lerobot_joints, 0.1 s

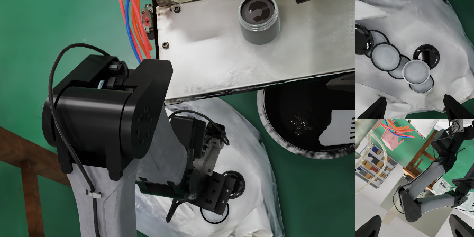R joints -5 65 56 -59 -61 73, 230 -97 547, 25 87 -43, -80 -7 -60, 92. L joints -25 141 36 22 2 12, 223 126 103, 10 -8 -99, -62 -79 0, 79. Camera 18 -5 1013, 36 15 -92, -24 -94 -25
{"right_j1.pos": -4.8, "right_j2.pos": 64.6, "right_j3.pos": 56.2, "right_j4.pos": -58.8, "right_j5.pos": -61.5, "right_j6.pos": 72.9, "right_grip.pos": 100, "left_j1.pos": -24.7, "left_j2.pos": 140.6, "left_j3.pos": 35.9, "left_j4.pos": 22.4, "left_j5.pos": 1.9, "left_j6.pos": 12.4, "left_grip.pos": 85}

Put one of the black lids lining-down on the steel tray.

{"right_j1.pos": -5.0, "right_j2.pos": 64.3, "right_j3.pos": 55.9, "right_j4.pos": -58.9, "right_j5.pos": -64.0, "right_j6.pos": 73.5, "right_grip.pos": 100, "left_j1.pos": -25.1, "left_j2.pos": 141.6, "left_j3.pos": 36.8, "left_j4.pos": 21.6, "left_j5.pos": 1.6, "left_j6.pos": 11.7, "left_grip.pos": 85}
